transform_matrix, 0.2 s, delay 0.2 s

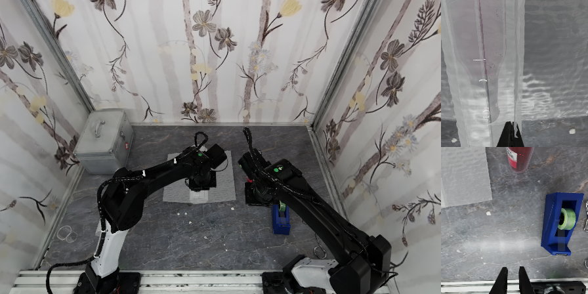R 220 -188 186, 25 -1 -97, -3 -100 0, 14. L 334 1 67, 18 -2 -98, 4 -100 2, 3. Camera -125 -56 883, 63 -1 -77, 0 -100 1
right matrix: 0.969 -0.025 0.245 0.220 -0.025 -1.000 -0.005 -0.188 0.245 -0.001 -0.969 0.186; gripper: 0.014
left matrix: 0.984 0.040 0.176 0.334 0.044 -0.999 -0.015 0.001 0.175 0.023 -0.984 0.067; gripper: 0.003

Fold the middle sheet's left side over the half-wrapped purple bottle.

right matrix: 0.969 -0.025 0.246 0.220 -0.025 -1.000 -0.005 -0.188 0.246 -0.001 -0.969 0.186
left matrix: 0.983 0.047 0.178 0.334 0.045 -0.999 0.015 0.006 0.178 -0.007 -0.984 0.060; gripper: 0.000
